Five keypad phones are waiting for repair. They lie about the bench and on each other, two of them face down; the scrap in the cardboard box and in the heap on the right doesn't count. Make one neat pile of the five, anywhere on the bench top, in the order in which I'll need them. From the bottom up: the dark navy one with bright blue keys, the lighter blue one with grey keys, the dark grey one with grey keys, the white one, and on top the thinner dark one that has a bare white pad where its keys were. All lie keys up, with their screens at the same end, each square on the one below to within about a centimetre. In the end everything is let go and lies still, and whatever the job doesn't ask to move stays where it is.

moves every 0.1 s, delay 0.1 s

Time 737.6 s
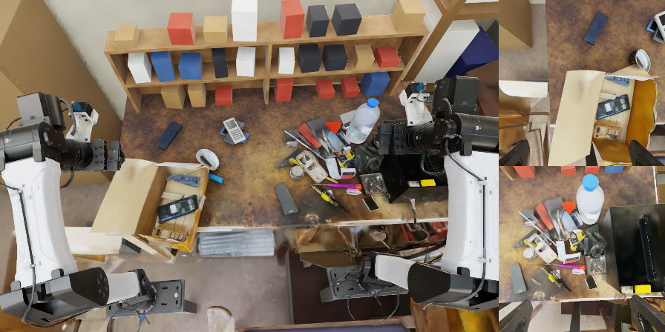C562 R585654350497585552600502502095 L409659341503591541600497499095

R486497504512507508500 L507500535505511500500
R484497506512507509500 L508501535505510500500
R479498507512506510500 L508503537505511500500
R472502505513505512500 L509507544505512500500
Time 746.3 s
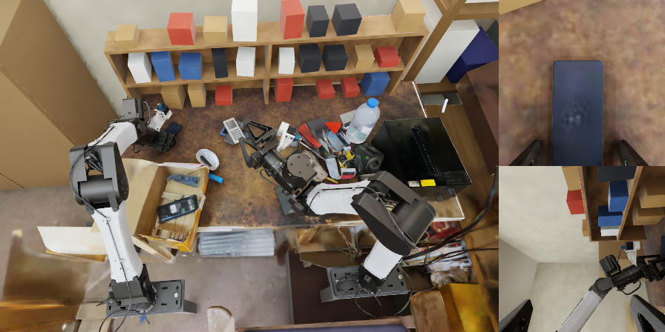C562 R492666367433482572483598508095 L420729399523588542589498455075

hold
hold
L499500501500499500462
L499500501500499500462
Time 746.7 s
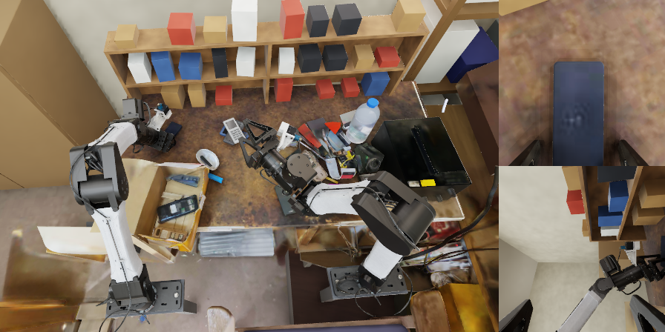C562 R492666367433482572483598508095 L420729399523587543589499455075

L499500501500499500480
L499500500500499500493
L499500500500500501493
L499500500500499501493
L499487499
L498474498
L500450496500497496490
L503426494501495491490
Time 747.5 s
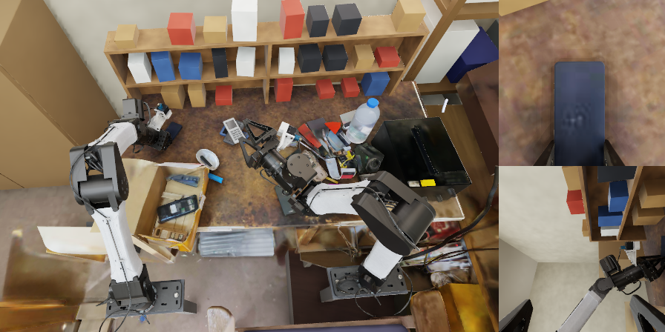C562 R492666367433482572483598508095 L420729399523588542589498455044

L502429497503495492490
L507416498506493488504
L512413494505492484500
L519412487503491478490
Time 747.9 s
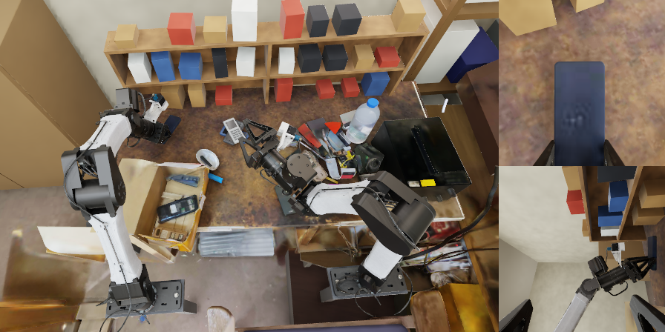C562 R492666367433482572483598508095 L423716398528586542590492457044

L514428490503493482490
L517428487503492480490
L522433483502493477504
L528430479501493473500
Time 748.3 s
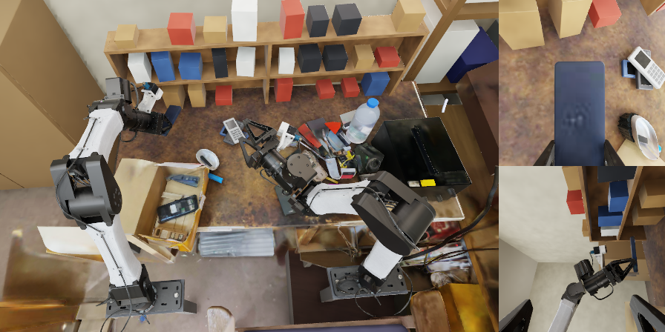C562 R492666367433482572483598508095 L429698394541580543589474464044

L534429476500494471490
L538434473499495470490
L541443472496497470490
L543449472495499470504
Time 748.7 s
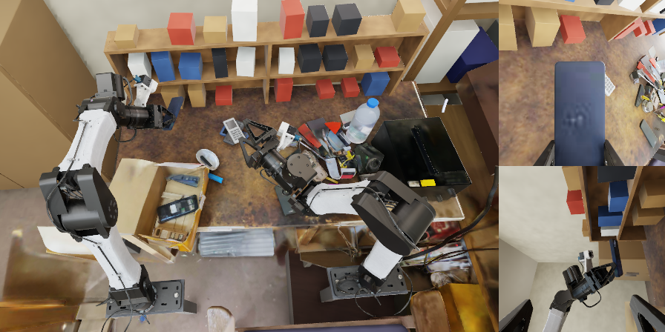C562 R492666367433482572483598508095 L438683388557568545582451471044

L546450474494502470500
L548449474494504470490
L546448476495506472490
L544449476495507473490
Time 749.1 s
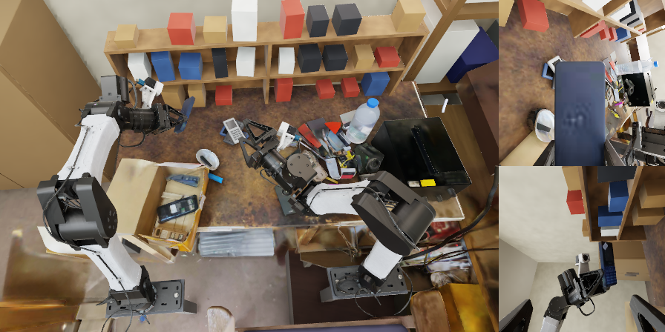C562 R492666367433482572483598508095 L451675381574555538565428478044

L532456481497506479504
L532459481496507480500
L535460480495509480490
L529464482497507484490
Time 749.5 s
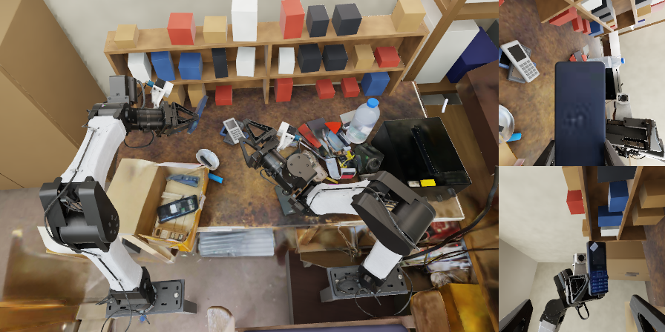C562 R492666367433482572483598508095 L461669376586542528548414483044

L532466482496510483490
L531467483495510483504
L526469485497509485500
L526475488497509487490
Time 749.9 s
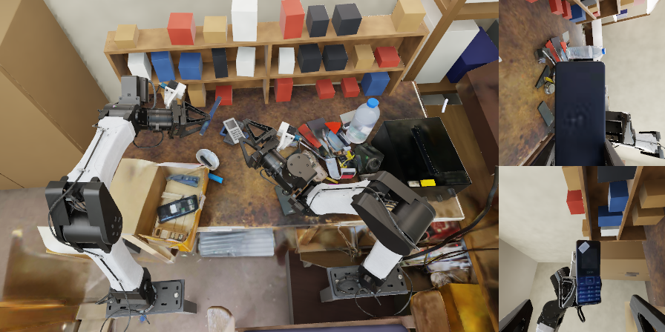C562 R492666367433482572483598508095 L471664371593532518534407487044

L522481491496509489490
L521484494496508490490
L519488496496508491504
L515486498498506492500
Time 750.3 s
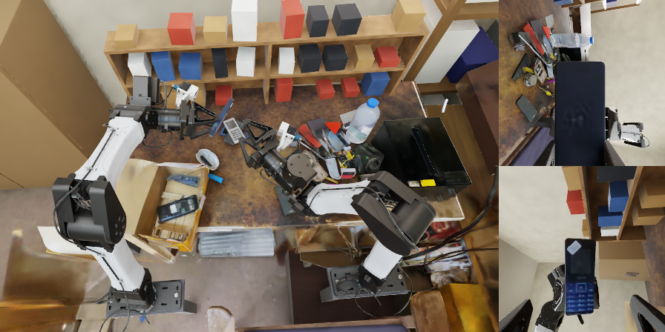C562 R492666367433482572483598508095 L478663369597524509525404492044

L509487498501504494490
L505488499503503495490
L502492498503502496490
L501496497502502497504
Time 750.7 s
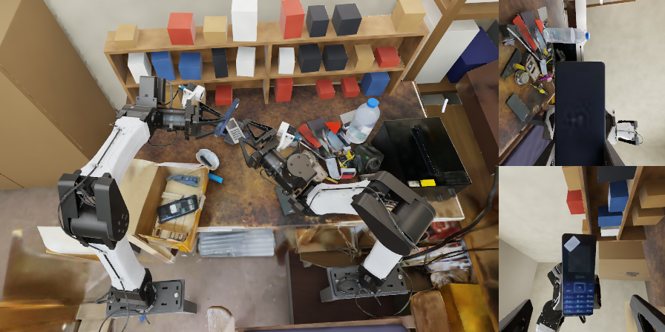C562 R492666367433482572483598508095 L481663369598521505521402493044

L501499497502502497500
L501496498502502498490
L501495498502501498490
L501493498502501498490
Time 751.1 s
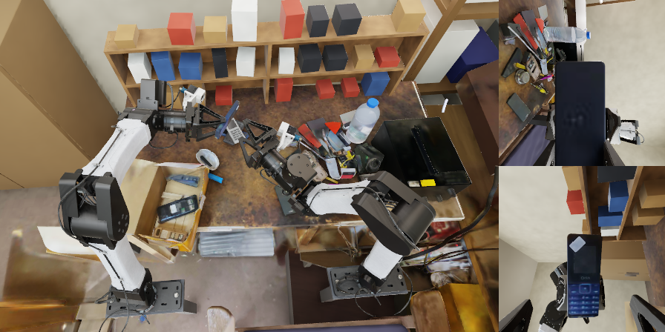C562 R492666367433482572483598508095 L481664368598520505520402493044

L501492498503501498504
L501490498503501498500
L501489498503502498490
L501489497502502498490
